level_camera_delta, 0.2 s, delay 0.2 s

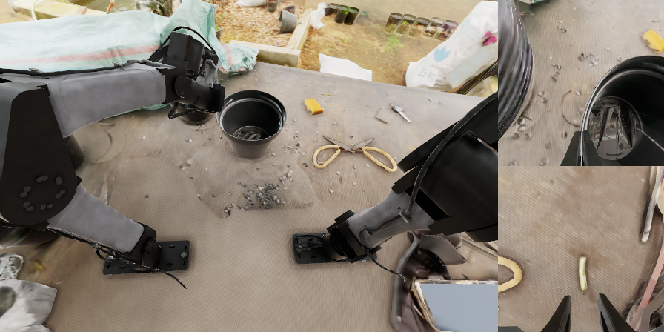R 483 488 232, 28 95 11, 37 0 -93, 29. L -80 417 472, 37 73 57, 92 -20 -34, 3. Camera 555, 1 85 52, 100 -1 0

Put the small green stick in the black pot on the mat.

R509518503500499499501 L500500500500500500497
